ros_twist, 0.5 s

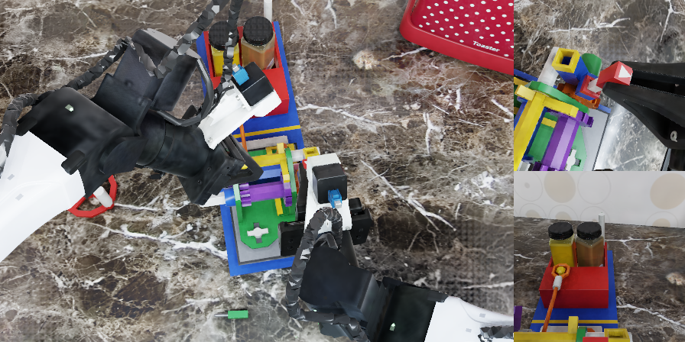R 253 -61 184, 97 16 -20, 16 -99 -1, 11. L 248 9 208, 2 -71 -71, -82 -42 40, 0. Camera 1 -2 853, 36 1 -93, 0 -100 -1

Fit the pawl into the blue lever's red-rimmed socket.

right_twist: {linear: {x: -0.001, y: 0.003, z: -0.023}, angular: {x: 0.03, y: -0.04, z: 0.02}}
right_gripper: {position: 0.009}
left_twist: {linear: {x: 0.000, y: 0.000, z: 0.000}, angular: {x: 0.00, y: 0.00, z: 0.00}}
left_gripper: {position: 0.000}
